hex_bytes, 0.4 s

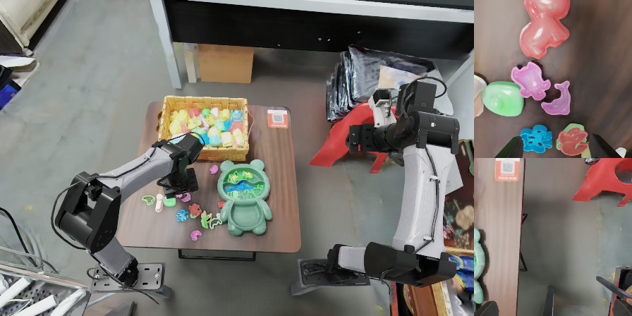R 353 619 410, -1 88 48, 100 1 1, 92. L -156 869 366, 0 100 0, 96 0 29, 54. Camera 933, 2 87 50, 100 -2 0

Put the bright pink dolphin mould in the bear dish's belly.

80080080080080080000080280389E8098057C281B
